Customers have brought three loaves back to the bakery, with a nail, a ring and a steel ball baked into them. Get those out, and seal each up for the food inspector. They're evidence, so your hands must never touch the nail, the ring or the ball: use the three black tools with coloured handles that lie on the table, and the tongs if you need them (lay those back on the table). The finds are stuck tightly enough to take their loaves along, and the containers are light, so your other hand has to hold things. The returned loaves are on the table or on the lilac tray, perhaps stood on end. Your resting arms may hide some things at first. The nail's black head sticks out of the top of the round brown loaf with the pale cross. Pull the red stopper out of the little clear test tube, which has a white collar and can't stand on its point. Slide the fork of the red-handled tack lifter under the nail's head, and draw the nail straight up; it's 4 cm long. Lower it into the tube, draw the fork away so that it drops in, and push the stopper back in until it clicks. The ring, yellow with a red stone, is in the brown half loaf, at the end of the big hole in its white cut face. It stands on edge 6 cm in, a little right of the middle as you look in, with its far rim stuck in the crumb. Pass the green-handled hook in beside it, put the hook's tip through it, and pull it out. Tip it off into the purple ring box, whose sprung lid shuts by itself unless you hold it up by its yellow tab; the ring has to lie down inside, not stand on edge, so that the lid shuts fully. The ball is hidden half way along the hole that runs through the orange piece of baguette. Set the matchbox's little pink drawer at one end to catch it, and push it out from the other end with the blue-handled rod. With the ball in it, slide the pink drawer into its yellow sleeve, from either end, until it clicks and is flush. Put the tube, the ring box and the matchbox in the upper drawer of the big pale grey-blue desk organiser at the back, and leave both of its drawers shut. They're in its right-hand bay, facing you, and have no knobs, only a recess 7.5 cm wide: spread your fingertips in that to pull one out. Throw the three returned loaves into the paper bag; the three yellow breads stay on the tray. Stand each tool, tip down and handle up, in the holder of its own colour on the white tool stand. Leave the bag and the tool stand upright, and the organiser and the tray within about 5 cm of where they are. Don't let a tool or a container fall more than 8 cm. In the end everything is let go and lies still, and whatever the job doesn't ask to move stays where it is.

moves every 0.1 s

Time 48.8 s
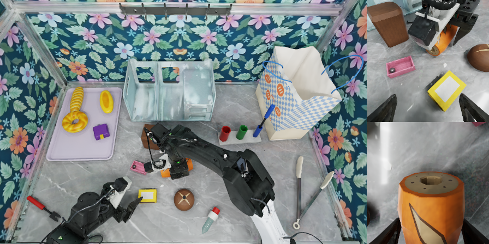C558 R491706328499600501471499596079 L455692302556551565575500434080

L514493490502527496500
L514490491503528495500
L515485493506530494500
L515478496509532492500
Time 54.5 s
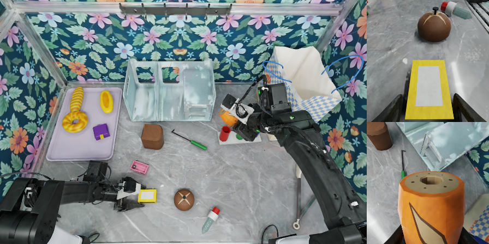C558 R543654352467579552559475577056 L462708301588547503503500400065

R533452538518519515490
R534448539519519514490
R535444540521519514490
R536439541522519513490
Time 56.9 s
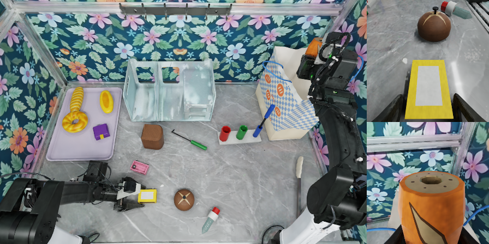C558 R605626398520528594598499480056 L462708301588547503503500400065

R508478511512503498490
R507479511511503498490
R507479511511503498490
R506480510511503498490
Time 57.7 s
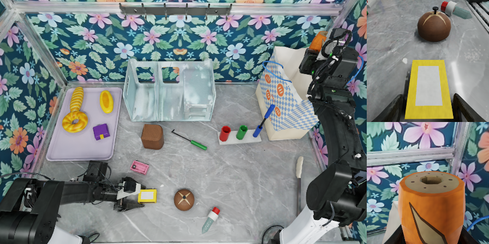C558 R607621401523519595597500476056 L462708301588547503503500400065

R499495500
hold
R499503499
R499503499
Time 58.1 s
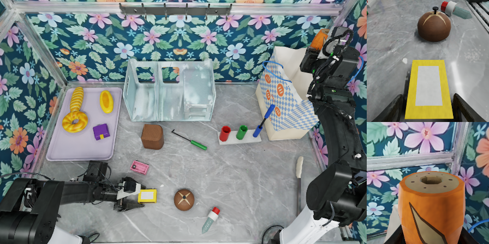C558 R607620401523516596597500476056 L462708301588547503503500400065

R499503499
R499503499
R499503499
R499503499
R499503499
R499503499
R499503499
R499503499
R499503499
R499503499
R499503499
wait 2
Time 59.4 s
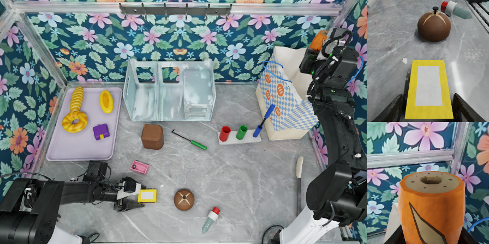C558 R607621401523518596597500476056 L462708301588547503503500400065

R500498500
R500498500
R500497500
R499497500 L500500500500500500466
R500497500 L500500500500500500466
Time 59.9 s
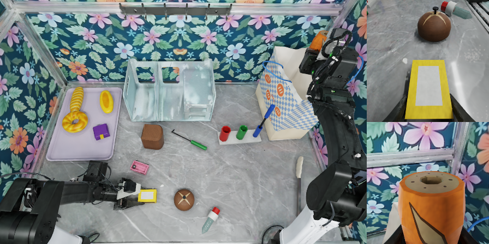C558 R607621401523518596597500476056 L462708301588547503503500400046

R500497500 L500500500500500500482
R500497500 L500500500500500500490
R499497500 L500500500500500500490
R500497500 L500500500500500500490
R500497500 L500485500
R500497500 L500470500
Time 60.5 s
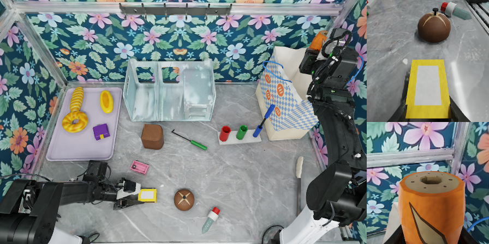C558 R607621401523518596597500476056 L462706301588547503503501400042

R499497500 L500473500
R500497500 L500486497
R500497500 L499502491493500500490
R500497500 L499505491493500500490
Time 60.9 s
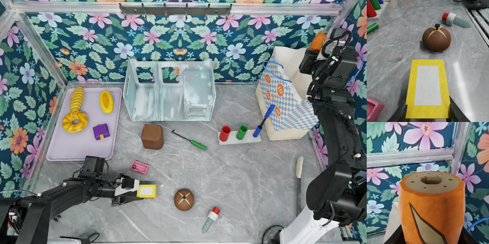C558 R607621401523518596597500476056 L462699302588547505503504400042

R500497500 L500504493495500500490
R500497500 L500503494496500500490
R500498500 L500503496497500500490
L500503497
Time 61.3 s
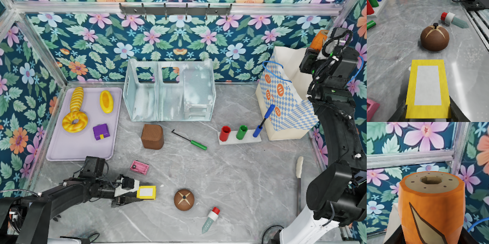C558 R607621401523518596597500476056 L462700302588547503503501400042

L500502497
L500501498
hold
hold
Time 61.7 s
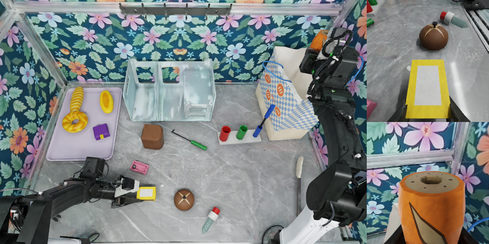C558 R607621401523518596597500476056 L462701301588547503503500400042

hold
hold
hold
R500500500500500500537 L482488504499493505490
R500500500500500500537 L464477508497486510490
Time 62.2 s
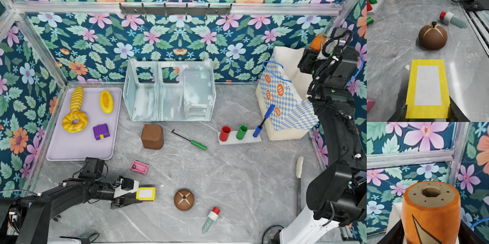C558 R607621401523518596597500476079 L460699301588548505507498400042

R500500500500500500525 L448467512497480515490
L442465512495479519490
R496496486 L440470504491479521490
R492493472499499500500 L440474499487479521490
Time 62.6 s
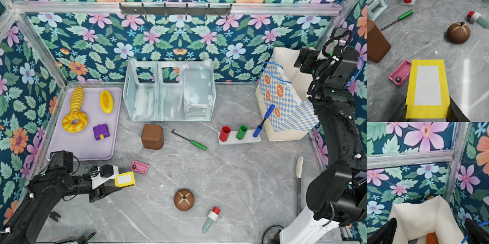C558 R607620400523518596597500476092 L442686308576559527533502405042

R482492461498497499500 L440474497487479521490
R473492458496494499500 L440473498487478521490
R459500462493489499500 L459483495489486516490
R447512467489485498500 L477494492492493511490
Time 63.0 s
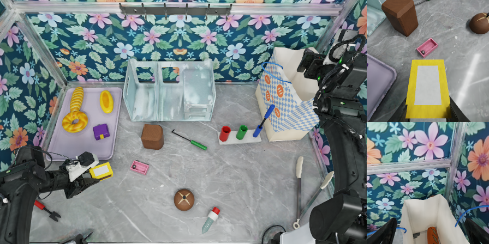C558 R599611386519514597598500481092 L426677310559572537551502414042

R435524471485481498500 L491503490493498507490
R430529472483478497500 L494503493495499505490
R429530472483478496500 L495501496497500505490
R429530470482477496500 L495501498498500504490
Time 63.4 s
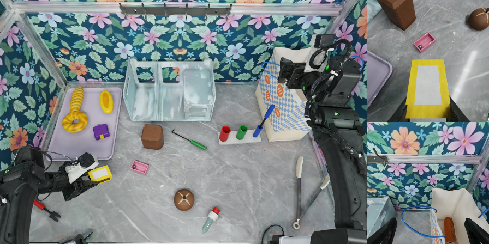C558 R577610377499522598600496502092 L425678308557575533552499415042

R429530469482477496500 L495499499499500504490
R430530468482477495500 L496498501
R431528468483478495500 L498498501
R431524467484478495500
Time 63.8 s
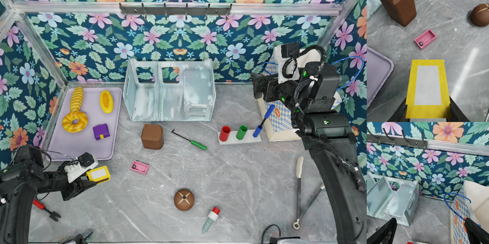C558 R554614367477534591596495526092 L424678308554577533552499415042

R434523467485479495500
R437525467486479494500
R442538469487481494500
R447548471488482493500
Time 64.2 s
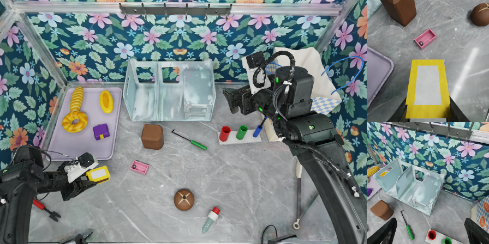C558 R533618357459543581588495547092 L424677308554577533552499415042

R451560474490483493500
R453569476490484493500
R454569479492484493500
R453563480495485494500
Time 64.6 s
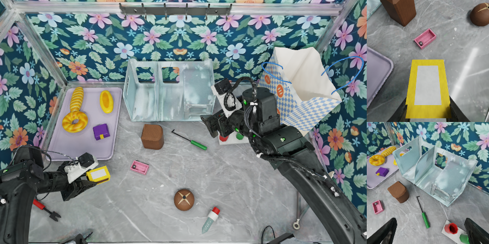C558 R518636348449554568578496562092 L424677308554577533552499415042

R453559481497485495500
R452561482497485495500
R453563484496485495500
R452567485495485494500
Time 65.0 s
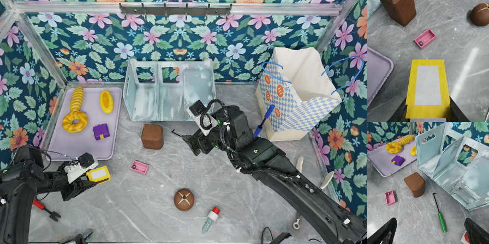C558 R503651341441557557567496574092 L424677308554577533552499415042

R452570483495485494500
R452570481495485494500
R453570479495484494500
R453569479495484494500
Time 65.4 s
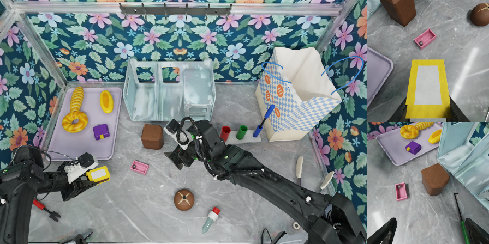C558 R487669335436563545555496583092 L424677308554577533552499415042

R453570477495484495500
R453571475495483495500
R454571473495483494500
R455570473494483494500
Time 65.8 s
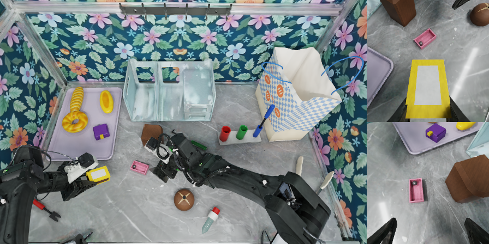C558 R472689328434568531541499591092 L424677308554577533552499415042

R470549480496487496500
R483526489498492499500
R494510495500495500500
R497507497500497500500
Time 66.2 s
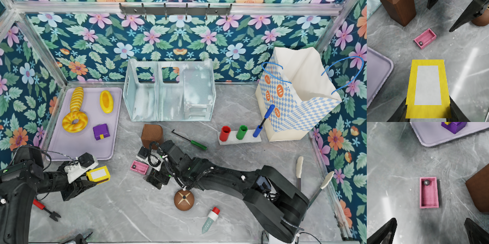C558 R467696325432569526535500594092 L424677308554577533552499415042

R499509497499497499500
R500511496499497498500
R501511496498497498500
R502511497498498497500
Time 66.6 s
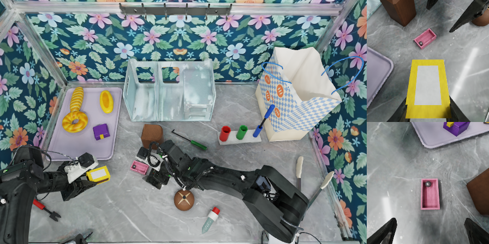C558 R466696324431569524533500594092 L424677308554577533552499415042

R502510497
R502506498
R502503499
R502502499
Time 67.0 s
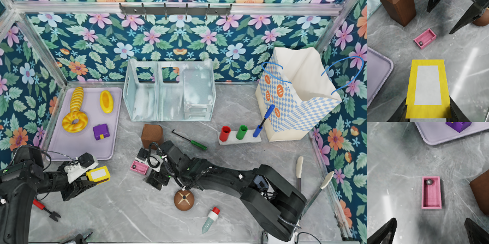C558 R466697324432569523532500595092 L424677308554577533552499415042

R502502499
R502502499
R501502500
hold
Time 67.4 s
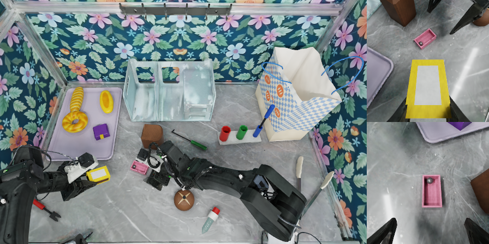C558 R466698323433570523532500595092 L424677308554577533552499415042

hold
hold
R496508502501500501466
R492515504501499501466
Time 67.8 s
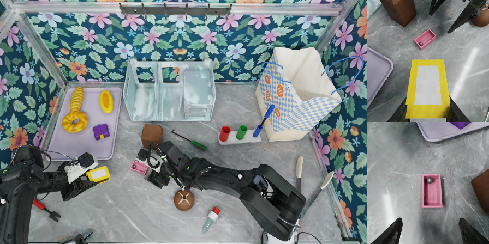C558 R466699324433571522532500595068 L424677308555577533552499415042

R491514505501499501481
R489511506
R488504506503499504500
R486501507504499505500
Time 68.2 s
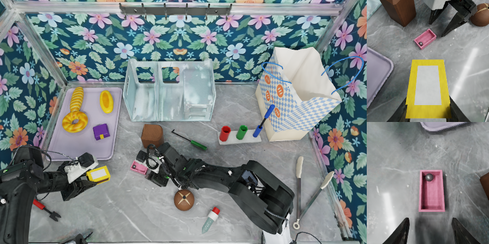C558 R465705325434572521532501595058 L424677308555577533552499415042

R489501504503499504500
R490500503503499503500
R490499503502499503500
R489500503502499503500
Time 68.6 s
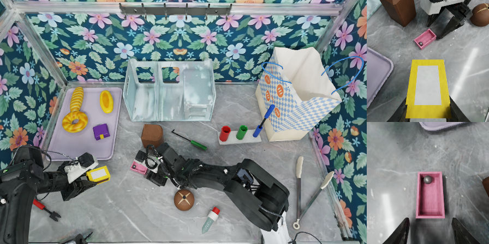C558 R463707326433571522532501595058 L424677308555577533552499415042

R489502502502499503500
R489504501502499503500
R491501500502499503500
R492498500502499503500
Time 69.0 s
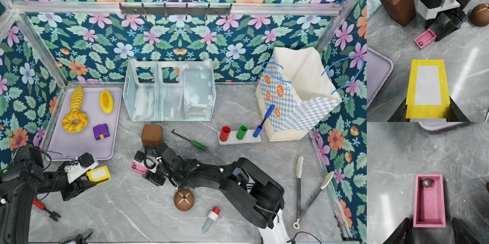C558 R462709326433571522532500595058 L424677308555577533552499415042

R494497499
R494497499
R495497499
R495497499
R495497499
R497498499
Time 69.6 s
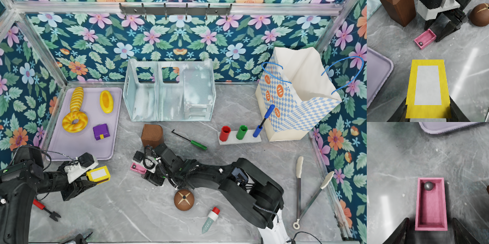C558 R461708326432570522531500595058 L424677308555577533552499415042

hold
hold
hold
hold
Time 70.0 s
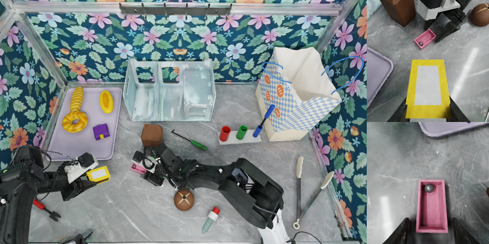C558 R460708326431569522531500595058 L424677308555577533552499415042

hold
R501501500500501499466
R501501500500501499466
R501501500500500499482
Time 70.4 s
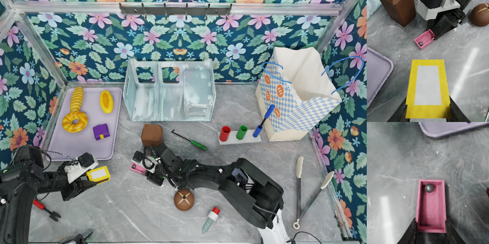C558 R460708326431569522531500595036 L424677308555577533552499415042

R501501500500500499490
R501501500500500499490
R501501500500501499490
R506489497500500500490
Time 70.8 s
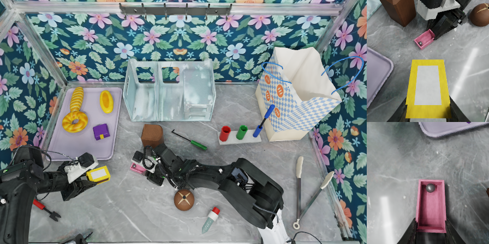C558 R460708326431569522531500595036 L424677308555577533552499415042

R512476495500500502490
R528468488501498504490
R541460481502497508490
R553457477504495512490
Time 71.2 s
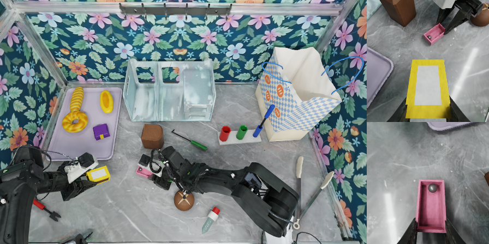C558 R467705321431570520530501596036 L424677308555577533552499415042

R557457479506495516490
R558459478507493518490 L523501503501511495490
R557460476508492519490 L547501506501522491490
R555459475509491520490 L566502508501530487490
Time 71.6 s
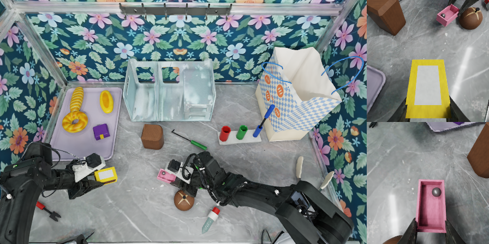C558 R489697314424561520528504596036 L430678308560575527544497410042

R555460472509490520490 L569501511502532485490
R552463471508489519490 L568498514503531484490
R550467470507489517490 L569496517505531483490
R536475473506489514490 L570496516505531483490
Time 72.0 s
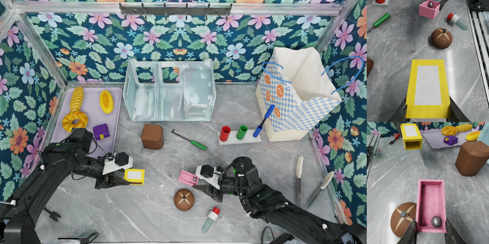C558 R510685309413543522525500597036 L456680310577564496502491400042

R525485474503489510490 L570496515505532482490
R505496480500490506490 L570496514505532482490
R494503487498492504490 L570496512504532481490
R493504492498495502490 L547496506503522486490
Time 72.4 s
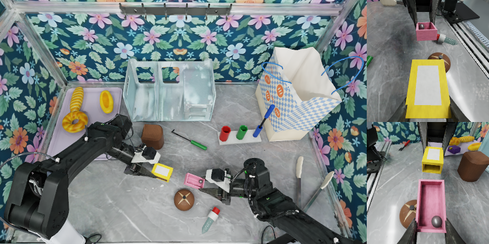C558 R513682306409537518519499598036 L476680316580554473470496405042

R495502495499496502490 L523496500501512491490
R498498496501498502490 L504496495499504495490
R499497496501498502490 L499496497499501497490
R500497496 L499498499
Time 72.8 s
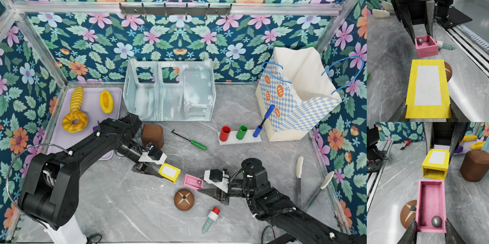C558 R511683305409538516517500598036 L483679315580548465460501409042

R500498496
R500498496
R500498497
R501499497
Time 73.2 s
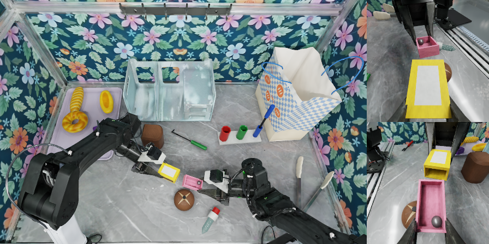C558 R511683305408536515516500599036 L482679315581547465460501408042

R501500498
hold
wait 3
R498499503501500500490
R495498505503500500490
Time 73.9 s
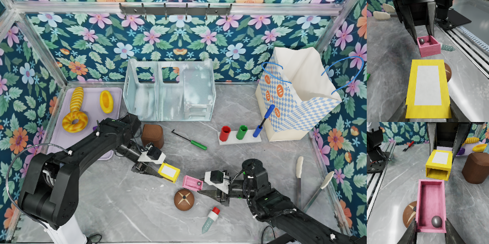C558 R511682304408536515515499599036 L482679315581547465460501408042

R493498506503500500490
R491499507503499500490
R491500508
R491498510
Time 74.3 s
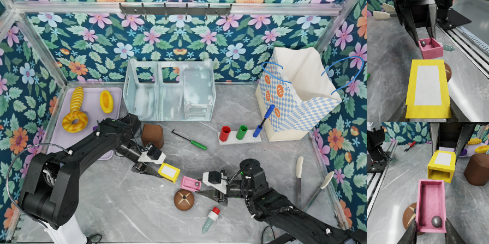C558 R509683304407535512513499599036 L482679315581547465460500408042

R490496510503502500490
R490494512503502500490
R491495512502502500490
R492495513502502500490
